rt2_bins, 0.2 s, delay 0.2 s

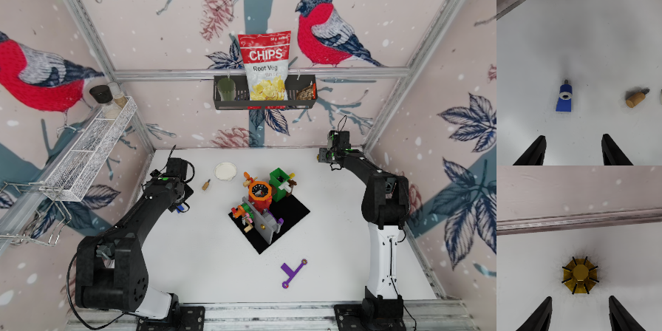R 633 -320 63, 69 -7 -72, -10 -100 -1, 55. L 371 335 119, 42 27 -87, 73 -67 14, 53. Camera -51 62 798, 65 0 -76, -1 -100 -1

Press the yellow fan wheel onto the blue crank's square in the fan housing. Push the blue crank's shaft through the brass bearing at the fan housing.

0 128 128 128 128 128 128 94 135 131 119 127 132 125 102
